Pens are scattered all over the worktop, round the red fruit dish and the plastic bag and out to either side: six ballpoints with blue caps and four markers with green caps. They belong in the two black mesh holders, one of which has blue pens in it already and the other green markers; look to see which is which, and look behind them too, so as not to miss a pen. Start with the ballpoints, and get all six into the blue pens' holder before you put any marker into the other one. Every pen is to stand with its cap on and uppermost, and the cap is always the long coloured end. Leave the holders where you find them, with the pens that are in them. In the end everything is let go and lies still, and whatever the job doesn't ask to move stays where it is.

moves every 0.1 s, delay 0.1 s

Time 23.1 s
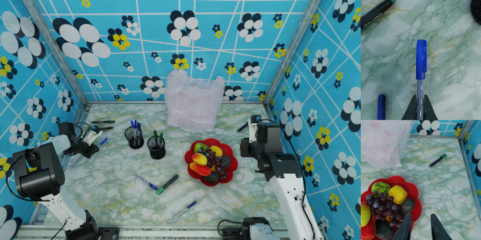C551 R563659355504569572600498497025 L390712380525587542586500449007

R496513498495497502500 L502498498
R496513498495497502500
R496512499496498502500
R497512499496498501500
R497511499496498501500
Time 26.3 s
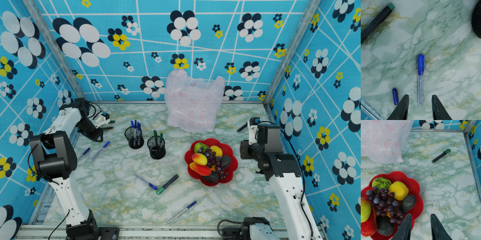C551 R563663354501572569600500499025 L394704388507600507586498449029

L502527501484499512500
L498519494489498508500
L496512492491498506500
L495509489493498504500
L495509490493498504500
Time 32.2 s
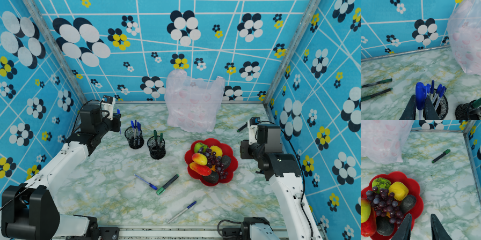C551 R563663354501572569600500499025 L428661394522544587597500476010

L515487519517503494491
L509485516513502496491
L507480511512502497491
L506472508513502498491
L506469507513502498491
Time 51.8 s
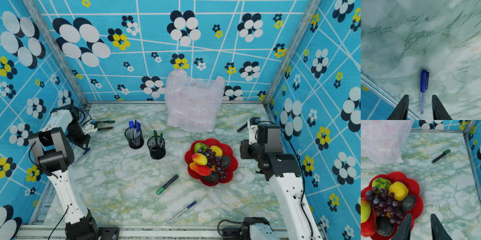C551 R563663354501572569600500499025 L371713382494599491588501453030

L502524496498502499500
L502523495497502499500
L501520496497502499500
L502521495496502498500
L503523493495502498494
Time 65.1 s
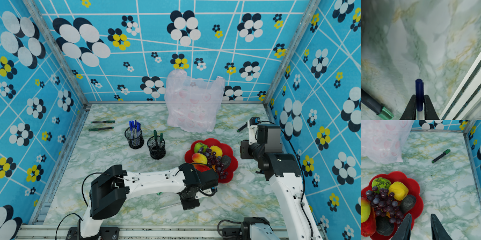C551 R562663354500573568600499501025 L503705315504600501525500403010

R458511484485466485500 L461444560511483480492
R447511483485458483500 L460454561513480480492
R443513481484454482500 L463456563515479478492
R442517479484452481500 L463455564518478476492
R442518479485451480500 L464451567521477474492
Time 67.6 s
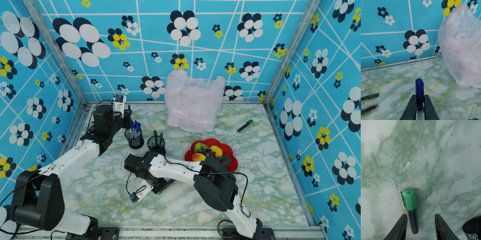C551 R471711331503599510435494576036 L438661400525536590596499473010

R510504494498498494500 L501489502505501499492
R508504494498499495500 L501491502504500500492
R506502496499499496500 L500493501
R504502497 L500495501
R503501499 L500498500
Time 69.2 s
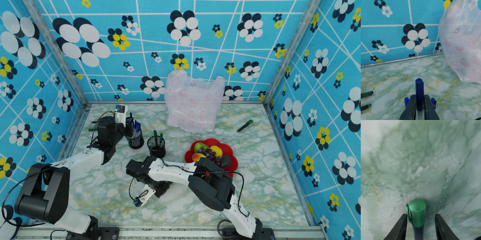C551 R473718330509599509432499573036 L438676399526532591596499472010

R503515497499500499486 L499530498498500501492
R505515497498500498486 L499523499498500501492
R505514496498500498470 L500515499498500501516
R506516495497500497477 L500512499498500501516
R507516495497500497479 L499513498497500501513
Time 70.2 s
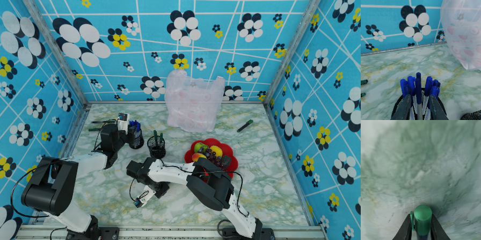C551 R473720330509599509432500573022 L437686396526538589596499472024

R508457507507512500490 L466479474488501520500
R500435518515521505490 L453477491485501528500
R491420533527534516490 L447490514480503536500
R488413543535544524490 L448500523476507540500
R490419545538549529490 L453526526470512543505
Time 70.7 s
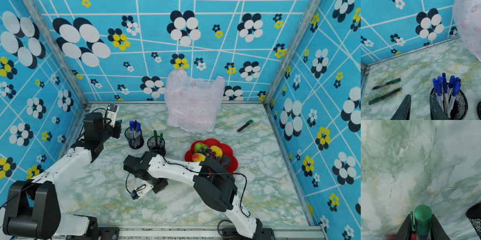C551 R473706335509597521447487584022 L422668396513546588594522474024

R490427547538551532490 L457547523465516544505
R489434547537552536490 L462559520462521543505
R489434547537551541490 L464560518463524542500
R489430546537550547490 L466560517465526540500
R490425545538549551490 L468560516466528538500
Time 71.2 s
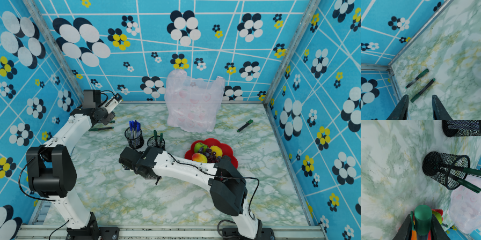C551 R472686349504583556507444582022 L407678414496573568566553447030

R491424544537547555490 L471564515466528536500
R492425543537546558490 L473566516467527534500
R494426542537544562490 L477566512470525530500
R496425543537543565490 L479564509473522526500
R499430544536540567490 L486551503479516518500
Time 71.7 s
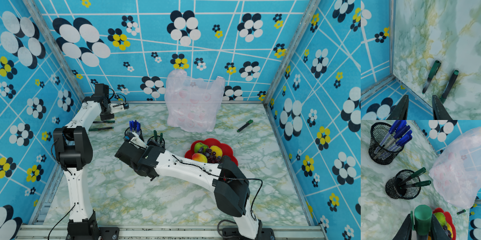C551 R468671362504557582571441538022 L398699428480585549521552417030

R501436544535538568490 L491538502485510511500
R506454547531532561490 L495524495489505506500
R509472546526527553490 L498515492492502503500
R511496538517518534490 L499514489492501501500
R512512528510512517490 L500514488492501501500
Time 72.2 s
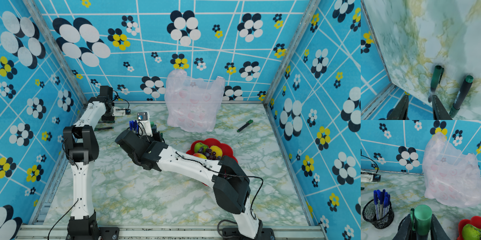C551 R468658376509532594599491493022 L395707432475586544506547412030

R509509517507507510490 L500514488492500500500
R505498510506505509490 L500515488492500500500
R503490507506504509490 L500514490493500500500
R503488506506504509490 L500512492494500500500
R503488506506504508490 L500508495496500500500
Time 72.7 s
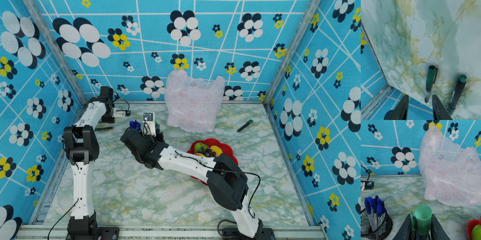C551 R470664380512530594599495489022 L395709430475588540505542410030

R503488506506504508490 L500502498
R503490505505504507490
R503492504504503506490 L500498501
R502495502503502504490
R501497501
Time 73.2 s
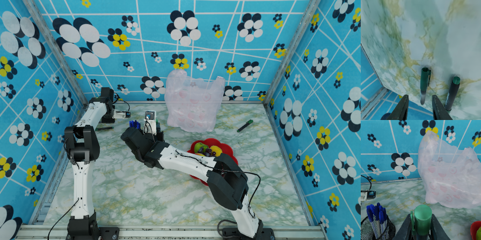C551 R471661382514527595599502485022 L395711429474589537506540408030

hold
hold
hold
hold
R500506499500500501490 L499507504
R498513499500499504490 L498514507502501500500
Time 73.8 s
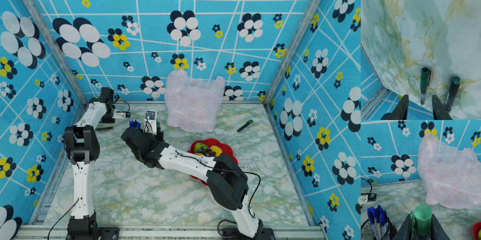C551 R471661382514526596599504485022 L395711429474589537506540408030

R498530498500499505490 L497519507
R498542498499499506490 L497523505500501500500
R497552497498499505490 L497525501
R496558497498499504490 L496525499497500500500
R495557497497498502490 L496522498497500500500
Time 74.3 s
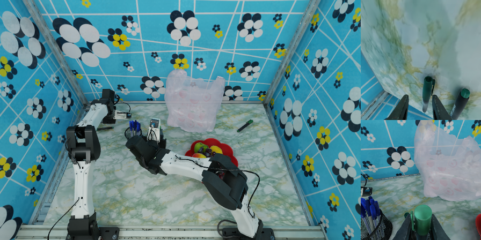C551 R473674381515527595598506483022 L395715431474588539504541409030

R495553497496497500490 L496519498
R494536497497497500490 L497521494496500499500
R493524498497497501490 L498524491494500498500
R493514498498497501514 L498529488493500498486
R493512499497497500511 L498535486491500498486
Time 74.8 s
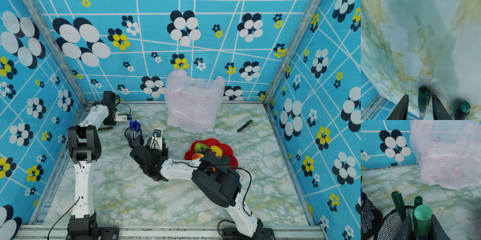C551 R474689380516529594598504483022 L395719431474589538504540408027

R495513498497498499510 L498533486491500498476
R496514498496498498500 L498531486492500498483
R497511489495498497500 L498531487492500498487
R499508481494499496500 L498532487492499498487
R508494471492499497500 L498525488494499498487
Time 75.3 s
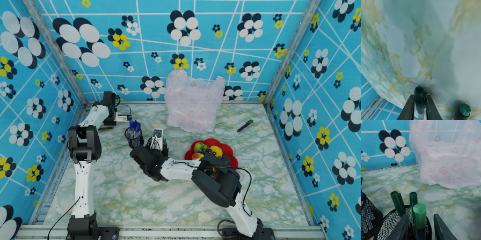C551 R475689379516530594598505482033 L395719431474589537503539408014

R514477461491499498500 L497518490495499499490
R537462468489500503500 L497500490496498499490
R555455480487502507500 L497483490497498499490
R573470492482505509500 L502460487499495496490
R582486502478507509500 L507438487503492493490
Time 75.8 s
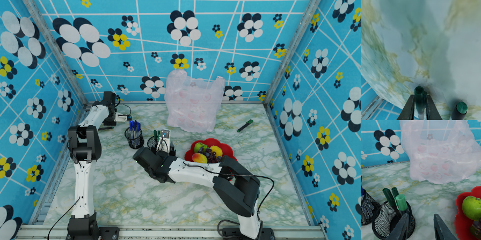C551 R486677370516539591598507480033 L395719430474590535503537407014

R582506507473508509500 L519416485511487489490
R577516508471507510500 L530398482517484486490
R569521511470507513500 L541396474521482484490
R564522512471507515500 L552406469522482483490
R558520515472506518500 L559426463522482480490
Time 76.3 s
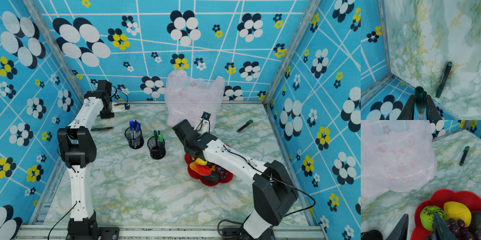C551 R523676379526563573589513457033 L401691423477587543521548415014

R552515519475505520500 L559437464524482479490
R547517522477502522500 L558442464526481475490
R544526523477500522500 L559439466530480471490
R541532525478497524500 L560436467532480464490
R539531529480495526500 L560436467533480459490
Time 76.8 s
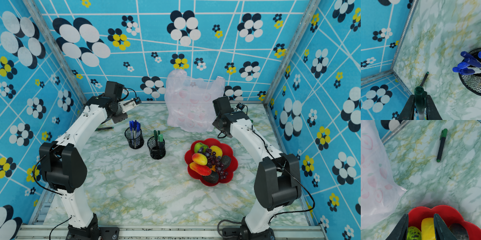C551 R553681390520584550575520437033 L426671405489579560548557433014

R536530535485492529500 L559439467532481451490
R535530538489491531500 L559442468530482446490
R533533539494490533500 L559448469526486441490
R531534540498490534500 L559452471524489437490
R529534539503489533500 L553467477518494442490
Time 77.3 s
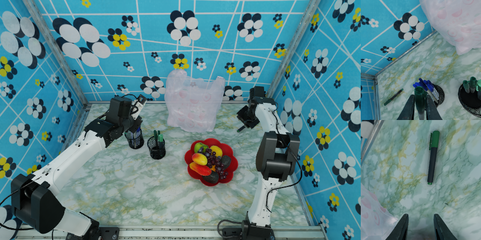C551 R579694407495592538563533430033 L450656388514557581584537460014

R528533539508490532500 L548479482514498448490
R524529533511490528500 L533495494509499465490
R521525529512491524500 L521507501505500481490
R511517520510492517500 L511498504505500489490
R504511514508493512500 L508494505505501492490
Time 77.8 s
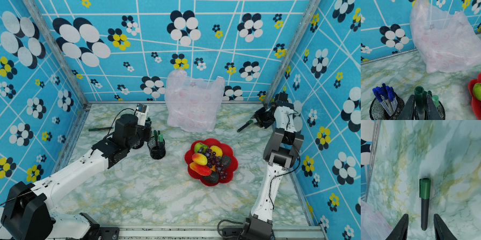C551 R600710422470583546551555434033 L463659382530543585594503465014

R493503506505493509500 L506492502504501494490
R487497505504493508500 L505492501504501495490
R485497503503494507500 L504494501503501495490
R486499501502494506500 L504494501503501496490
R486501499501494506500 L504494500503501496490
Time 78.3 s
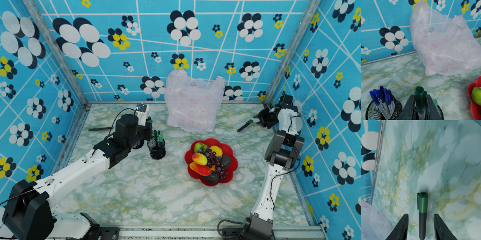C551 R604711424466580550549560437033 L464659383531540586594501466014

R486501499501494506500 L502496500502501498490
R488501500501495506500 L501497499
R490501500501497504500 L501497499
R493500500500498503500 L500498499
R495499500 L500498499
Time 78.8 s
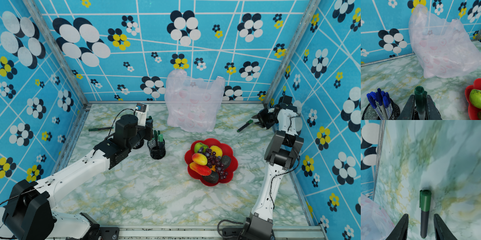C551 R602712424461578549549563439033 L464658383533538587594499465014

R497500499
hold
hold
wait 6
R499508503 L500502501502500498490
R497515505500499500500 L501507503504500497490
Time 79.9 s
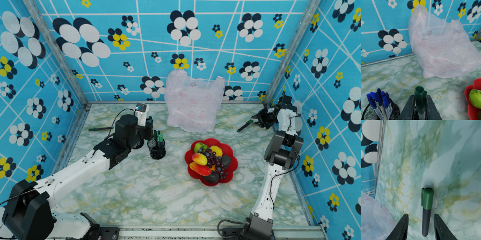C551 R600712424459577549549564440033 L465657383533538587594499465014

R496519506 L500525503503500497490
R496520506 L499538504502500497490
R498513506501499499500 L498551504501500498490
R499510506 L498559506499500499490
R500511504 L497557505498500500490
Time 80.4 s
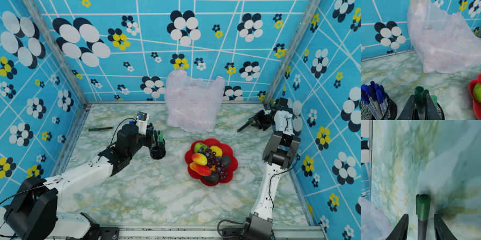C551 R598717425458578547549563440033 L464668382534537587593498464014

R500511504500500499500 L496549505497500500490
R500518500497500499500 L495532505499499500490
R500526497495501499500 L495522504499499500490
R499533493493501499487 L496514504499499500517
R498539489490501500487 L496511503499499500517
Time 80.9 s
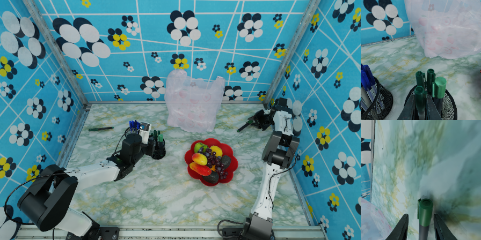C551 R598718426458577549550564441030 L463686381534542584593499463014

R498538489491501500473 L496512503498499501514
R497535489491501500480 L495515502497498502500
R497534489491501500485 L491516494494498503500
R497534489491501500485 L488516487492498504500
R497527491493500500485 L477509473486495502500
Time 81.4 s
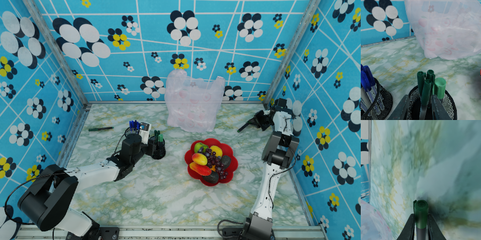C551 R598719427458577548550564441016 L463687381534542584593499463029

R498519493495500500490 L467498463483491500500
R498502497498501500490 L449492471477479494500
R497485502501501499490 L433499483470469490500
R490467499499503498490 L421511500464459487500
R483449497498505496490 L420514506463455485500
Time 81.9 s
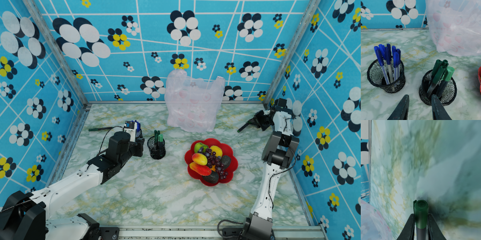C551 R598719427458577548549564441016 L448678374523554581597485483029

R469432482492508493490 L424519508464454484500
R461416470489509491490 L427526509464453483500
R459411458488510487490 L430533512466453482500
R461416451489510484490 L432535515469453482500
R461431445489509481490 L436538519473454482500
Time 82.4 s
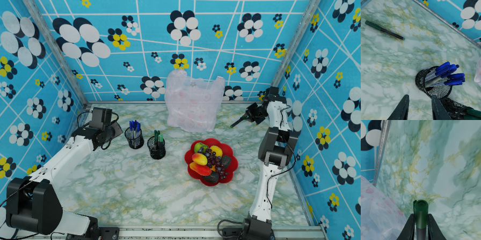C551 R582697419467585540552552432016 L418678385493578563583469547029

R462440444491508478490 L439541522476455482500
R460445446496505475490 L441546524480457482500
R458446448500502472490 L443550525482458482500
R455446453507498471490 L445554525485460483505
R454446459512495470490 L446557526488462483505
